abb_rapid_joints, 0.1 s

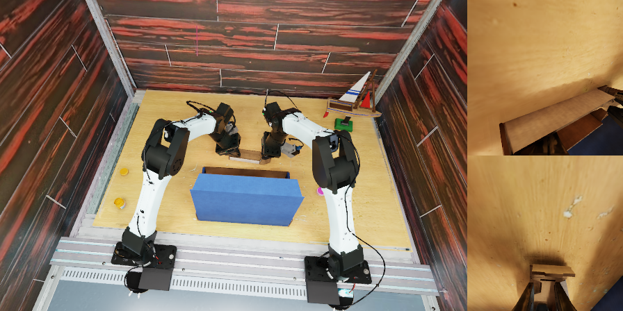R joints 25 131 104 -55 -11 116, 411 -78 30, 3 22 -97, -100 0 -3, 21. L joints -24 134 101 -43 30 -28, 417 29 15, -2 -54 -84, 2 -84 54, 0. Camera -159 16 883, 55 3 -84, 7 -100 1
T_ROB_R: MoveAbsJ [24.5,130.9,103.6,-55.2,-11.2,115.7], vmax, fine, tool0;
T_ROB_R: g_MoveTo 21.0;
T_ROB_L: MoveAbsJ [-24.0,134.5,100.8,-42.5,29.7,-28.1], vmax, fine, tool0;
T_ROB_L: g_MoveTo 0.0;

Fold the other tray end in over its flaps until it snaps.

T_ROB_R: MoveAbsJ [25.2,132.2,104.4,-55.5,-11.6,115.8], vmax, fine, tool0;
T_ROB_R: g_MoveTo 14.4;
T_ROB_L: MoveAbsJ [-24.2,136.8,100.0,-43.2,27.5,-27.8], vmax, fine, tool0;
